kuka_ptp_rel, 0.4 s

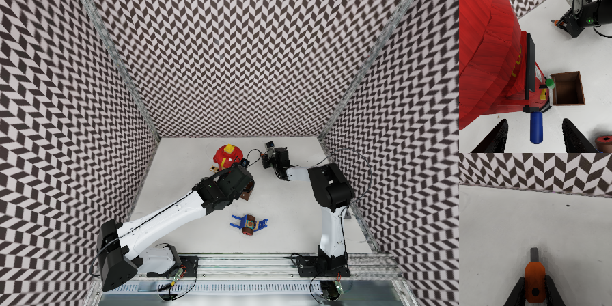R joints 15 126 71 25 -6 1, 545 -140 33, 79 32 -52, 34 -94 -7, 21. L joints -55 81 71 -41 -29 -9, 284 54 217, 70 -17 -69, -46 -85 -26, 57. Camera -44 66 797, 63 1 -78, 0 -100 -1

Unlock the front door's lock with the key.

R: PTP_REL {A1 -1.02, A2 -6.52, A3 -5.52, A4 2.01, A5 -10.45, A6 10.11}
R: GRIP(0.0)
L: GRIP(57.3)
